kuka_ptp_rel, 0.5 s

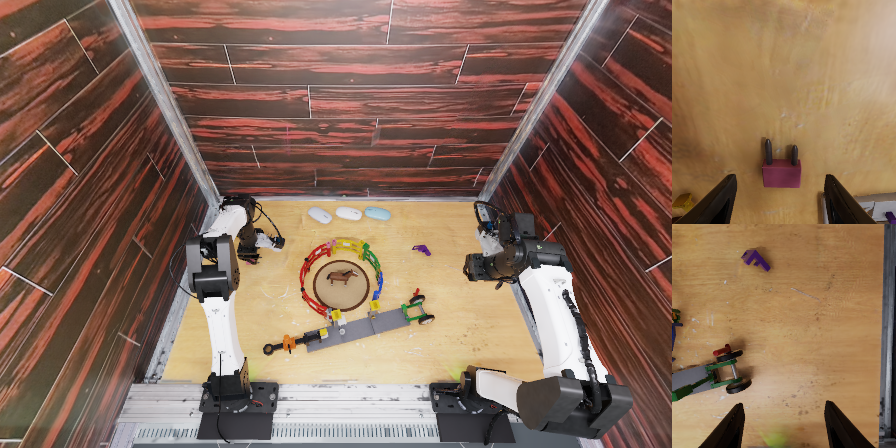R joints -7 71 74 -71 -3 -7, 265 -330 234, 38 0 -92, 0 -100 0, 60. L joints 4 129 105 -65 0 95, 434 340 48, 0 0 -100, -100 1 0, 61. Camera -114 51 911, 62 0 -78, 0 -100 0

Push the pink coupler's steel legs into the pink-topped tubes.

R: GRIP(60.2)
L: PTP_REL {A1 0.11, A2 0.76, A3 -2.15, A4 2.91, A5 0.00, A6 0.11}
